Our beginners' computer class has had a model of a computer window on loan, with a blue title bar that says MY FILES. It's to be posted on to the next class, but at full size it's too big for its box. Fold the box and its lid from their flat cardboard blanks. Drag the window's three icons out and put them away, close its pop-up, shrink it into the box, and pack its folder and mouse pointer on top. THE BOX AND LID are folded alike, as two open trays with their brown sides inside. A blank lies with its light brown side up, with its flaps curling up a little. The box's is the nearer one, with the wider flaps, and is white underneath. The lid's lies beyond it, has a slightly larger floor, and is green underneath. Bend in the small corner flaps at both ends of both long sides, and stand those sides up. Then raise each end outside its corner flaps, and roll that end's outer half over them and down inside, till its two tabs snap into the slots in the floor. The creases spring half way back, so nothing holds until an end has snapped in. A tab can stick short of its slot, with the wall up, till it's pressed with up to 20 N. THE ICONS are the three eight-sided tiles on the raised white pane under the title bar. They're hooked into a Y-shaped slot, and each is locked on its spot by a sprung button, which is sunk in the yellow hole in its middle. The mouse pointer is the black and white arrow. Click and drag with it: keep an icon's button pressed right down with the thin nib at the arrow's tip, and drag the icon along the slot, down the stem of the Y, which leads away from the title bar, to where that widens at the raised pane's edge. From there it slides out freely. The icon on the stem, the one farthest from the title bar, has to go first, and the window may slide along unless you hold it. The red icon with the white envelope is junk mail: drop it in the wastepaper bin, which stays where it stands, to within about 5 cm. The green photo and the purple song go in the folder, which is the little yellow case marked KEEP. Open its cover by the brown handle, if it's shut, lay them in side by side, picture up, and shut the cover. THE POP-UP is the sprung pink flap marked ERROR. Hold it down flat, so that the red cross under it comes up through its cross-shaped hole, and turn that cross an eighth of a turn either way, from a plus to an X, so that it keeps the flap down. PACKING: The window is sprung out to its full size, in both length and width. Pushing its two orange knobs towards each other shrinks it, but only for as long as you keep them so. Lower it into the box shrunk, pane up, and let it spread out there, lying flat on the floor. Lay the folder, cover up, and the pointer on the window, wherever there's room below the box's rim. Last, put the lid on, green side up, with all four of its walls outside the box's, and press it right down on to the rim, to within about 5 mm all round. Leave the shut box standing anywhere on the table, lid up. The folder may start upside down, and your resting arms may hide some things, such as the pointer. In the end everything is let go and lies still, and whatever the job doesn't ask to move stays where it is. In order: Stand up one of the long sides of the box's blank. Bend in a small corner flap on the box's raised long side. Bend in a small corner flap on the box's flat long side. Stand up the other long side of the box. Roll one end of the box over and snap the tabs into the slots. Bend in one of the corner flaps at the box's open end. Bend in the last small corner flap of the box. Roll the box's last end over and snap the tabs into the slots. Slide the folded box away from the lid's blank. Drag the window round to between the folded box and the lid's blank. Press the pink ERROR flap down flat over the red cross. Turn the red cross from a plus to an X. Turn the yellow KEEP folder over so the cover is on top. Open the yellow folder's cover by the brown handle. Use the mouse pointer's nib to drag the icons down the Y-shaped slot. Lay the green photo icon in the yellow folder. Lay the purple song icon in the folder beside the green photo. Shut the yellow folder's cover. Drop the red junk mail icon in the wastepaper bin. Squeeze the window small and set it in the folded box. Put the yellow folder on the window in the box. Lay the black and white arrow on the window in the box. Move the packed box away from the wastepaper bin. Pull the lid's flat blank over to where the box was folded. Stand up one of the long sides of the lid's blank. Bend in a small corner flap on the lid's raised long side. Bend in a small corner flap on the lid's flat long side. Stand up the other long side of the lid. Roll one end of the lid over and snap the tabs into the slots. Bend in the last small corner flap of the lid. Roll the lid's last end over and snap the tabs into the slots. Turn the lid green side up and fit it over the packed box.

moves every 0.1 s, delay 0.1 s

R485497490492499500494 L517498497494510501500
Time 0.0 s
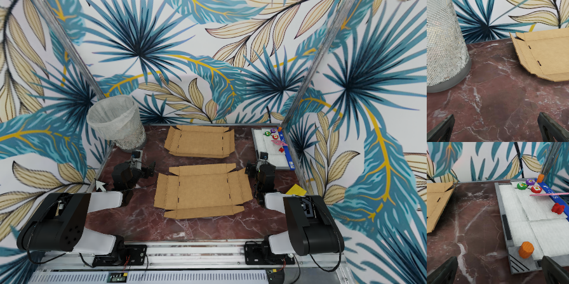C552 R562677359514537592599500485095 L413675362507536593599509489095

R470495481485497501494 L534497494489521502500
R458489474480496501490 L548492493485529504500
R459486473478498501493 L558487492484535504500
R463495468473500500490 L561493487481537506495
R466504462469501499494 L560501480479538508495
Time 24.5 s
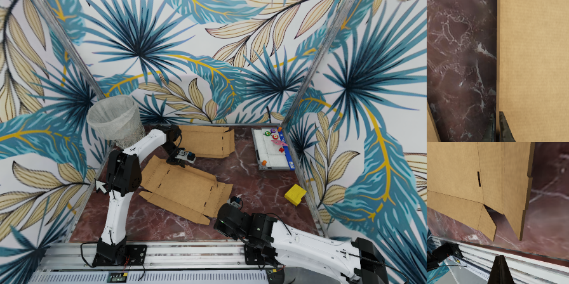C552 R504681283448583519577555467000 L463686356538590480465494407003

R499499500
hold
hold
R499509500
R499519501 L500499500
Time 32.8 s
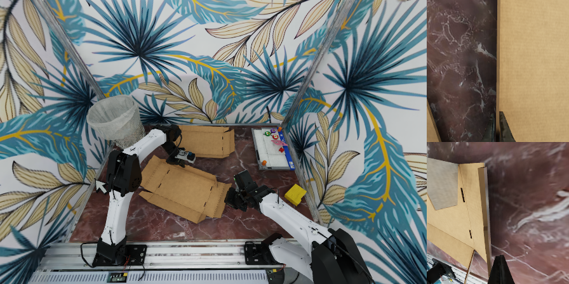C552 R516685309454587516582549469000 L463686356538590479465494407003

R477495511499503500500
R476498511499503500500
R495499503499503500500
R515498496500503501500
R527494487
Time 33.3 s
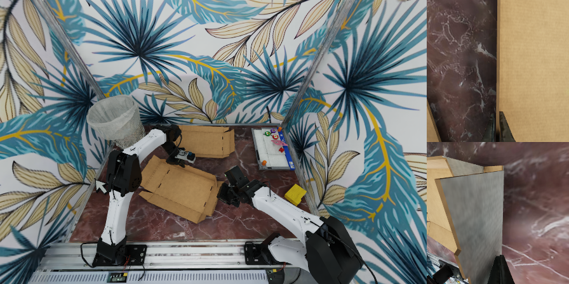C552 R509682312454587517581549468000 L463686356538590479465494407003

R532494478
R516486461496498498500
R501479450494497497500
R488481447497497492514
R483484454501500487512
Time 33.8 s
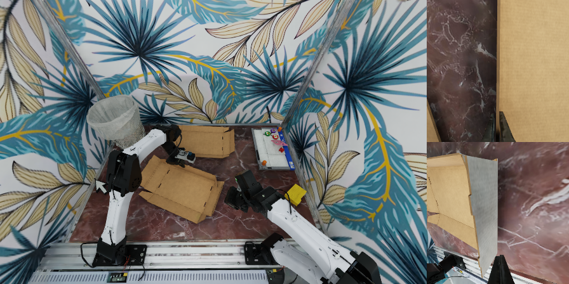C552 R514672303451585520580553472001 L463686356538590479465494407003

R482498466507503478530
R484510475512505472520
R485515483517507469531
R486516488521508468521
R487513490524507469532
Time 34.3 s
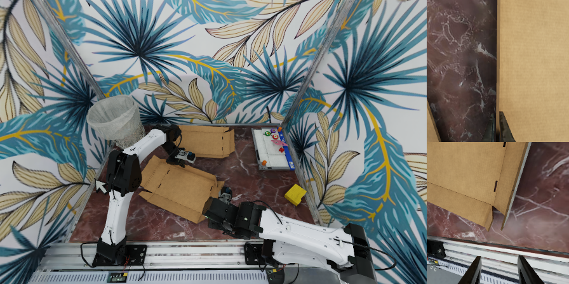C552 R502670285472593524594531489046 L463686356538590479465494407003

R486507490526505471521
R486505490527503471532
R487505489527501470521
R500503497521502477511
R511499504516503485500
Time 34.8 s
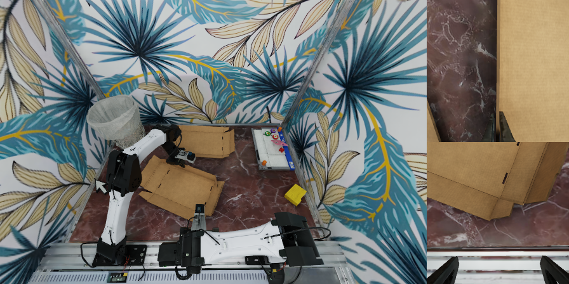C552 R488675276502589546600499497093 L463686356538590479465494407003

R520496510511504491500
R516495510509503493500
R512497508507502495500
R510498507506502495500
R510498507506501495500
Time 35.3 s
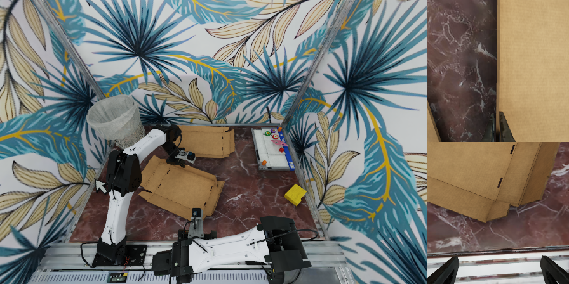C552 R490675276508585551600493495093 L463686356538590479465494407003

R510498506506501495500
R509498506506501496500
R509498506506501496500
R509498506506501496500
R509499506506501496500
R509499506506501496500
R510499506505501495500
R509499506505501495500
R509499506505501495500
R509499505505501495500
R509499505505501495500
R509499505505501495500
R509499505505501495500
R509499505505501495500
R508500505505501496500
R506501504504501497500
R504501502503500498500
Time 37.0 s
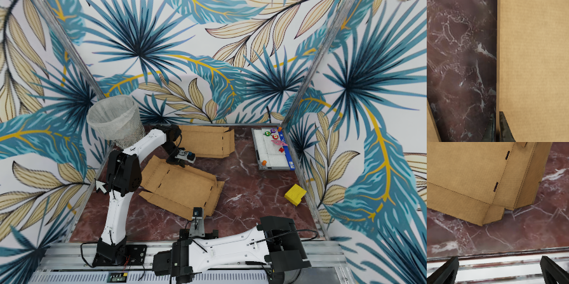C552 R491674277511583554599491494093 L463686356538590479465494407003

R503502501
R503503501
R502503500
R502503500
R502503500
R503503500
R503503500
R503503499
R503503499
R503503499
R502503499
R502503499
R502503499
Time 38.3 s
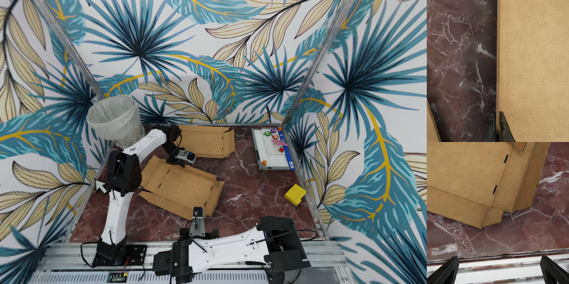C552 R492674278511582556599491493093 L463686356538590479465494407003

R502503499
R502502499
R502502499
R502502500
R502502500
R502503500
R502502500
R502502499
R500517501
R498531502 L500499500
R496544503
R492549503
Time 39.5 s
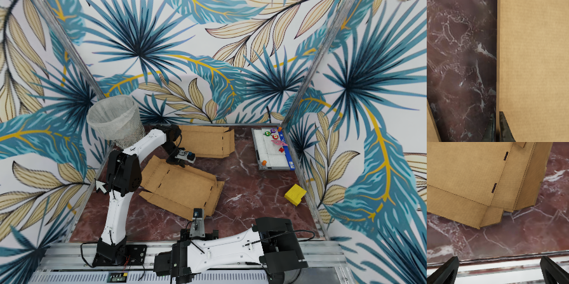C552 R492678278513582556599489493093 L463686356538590479465494407003

R491541504
R492533506499500503500
R495526508499500503500
R497524509
R500518512
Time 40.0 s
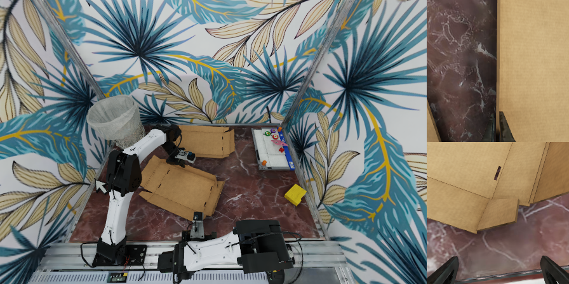C552 R491692279514582556599489492093 L463686356538590479465494407003

R503511515
R503505518500498501500
R504502519500497501500
R505499517498497501500
R506497516497497501500
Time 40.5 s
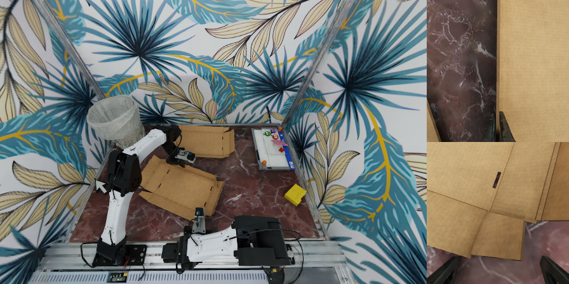C552 R492695285513581557599489492093 L463686356538590479465494407003

R505492513495497502500
R504488511493497503500
R504486512492498503500 L499500498
R504486513492498503500 L499501497
R505488514492497502500 L499501497
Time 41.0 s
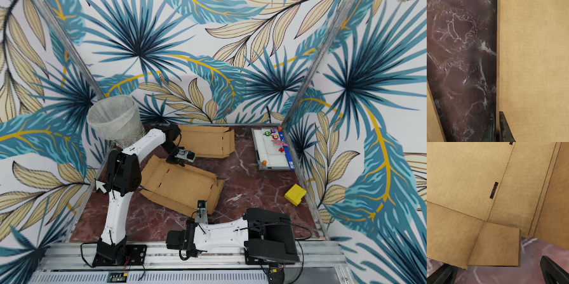C552 R494692290512585552599489495093 L463686357539590481466495406003

R506489516492496502500 L500501496
R506490517492495501500 L500501495
R506490517492495501500 L499501495
R504494511494496501500 L499501494
R501494510493495501500 L500501494
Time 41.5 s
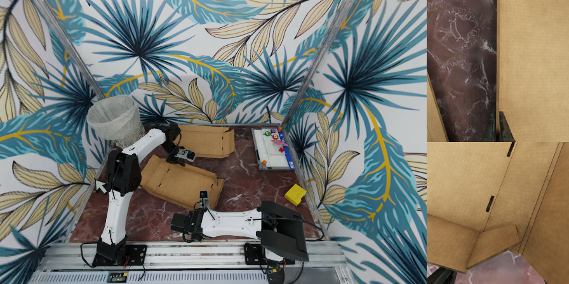C552 R497689296511589545599489499093 L463686358539590482467496406003

R500493509493494500500 L499501494
R499491510494495501500 L499501494
R497490508496496502500 L500501494
R496490507496496502500 L499501495
R496489508496495501500 L499501494
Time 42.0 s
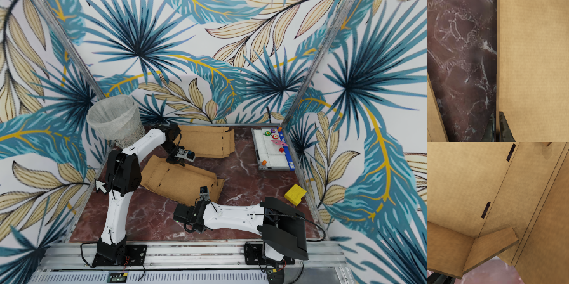C552 R498689298512591539599485505093 L463686358539590482467495406003

R496488511495495501500 L500501494
R496489511495495501500 L499501495
R495491509497497502500 L500501495
R494494506498498503500 L499501494
R493495505499499504500 L500501494
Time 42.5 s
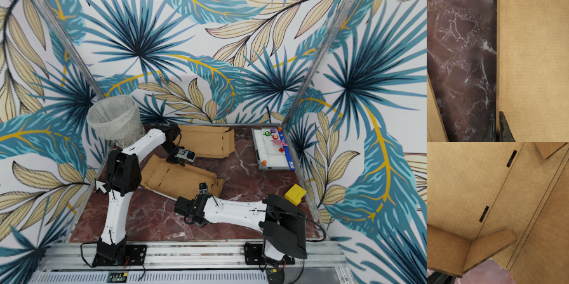C552 R499686300514593535598482510093 L463686358539590482467495406003

R493496505499499504500 L500501495
R493496504500500504500 L500501495
R493496504500500504500 L499501495
R493496504500500504500 L500501495
R493496504500500504500 L500501495
R493496504500500504500 L500501495
R493496504500500504500 L499501495
R493496504500500504500 L499501495
R493496504500500504500 L500501495
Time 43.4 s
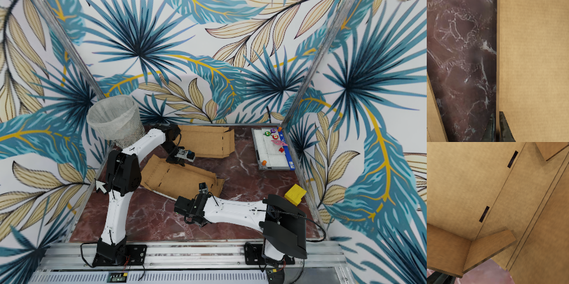C552 R499686300514593535598482511093 L463686358539590482467495406003

R493496504500500504500 L500501495
R494497504501500504500 L500501495
R495497504501501503500 L500501495
R495497504501501503500 L500501495
R495497503501501503500 L500501495
